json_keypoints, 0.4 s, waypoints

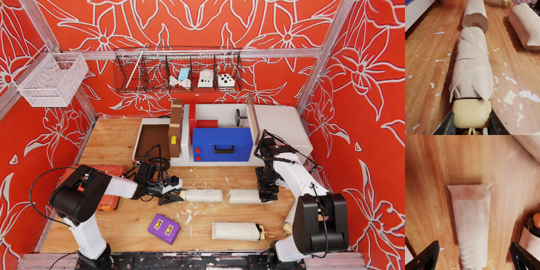R 247 -284 93, -1 2 -100, -100 4 1, 86. L 257 45 26, -1 -88 -48, -100 0 2, 34. Camera -127 -54 874, 65 1 -76, 0 -100 -1
{"right": {"points": [248.5, -286.4, 213.3, 300.2, -285.8, 92.7, 194.3, -281.6, 93.9]}, "left": {"points": [258.0, 150.4, 83.6, 230.0, 44.8, 26.9, 284.2, 45.1, 25.6]}}

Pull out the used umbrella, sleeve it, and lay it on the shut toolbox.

{"right": {"points": [252.6, -280.3, 209.8, 304.5, -277.2, 89.2, 197.7, -275.8, 90.6]}, "left": {"points": [255.7, 150.5, 87.4, 242.6, 43.4, 34.1, 262.6, 42.9, 33.8]}}
